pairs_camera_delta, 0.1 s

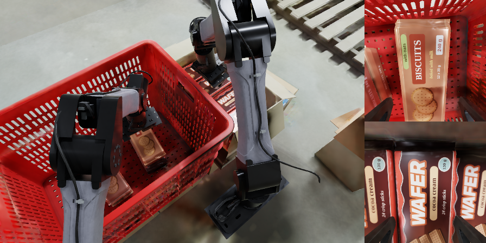R 110 -159 879, 24 33 91, 62 67 -41, 81. L -147 28 825, -7 35 93, 87 -44 23, 91. Camera 911, 0 -50 -87

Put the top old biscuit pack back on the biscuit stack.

R: position x=+0 y=+0 z=+0 grip=-1 | L: position x=-1 y=+12 z=+6 rotation rx=-2.3 ry=+0.1 rz=-0.1 grip=+1
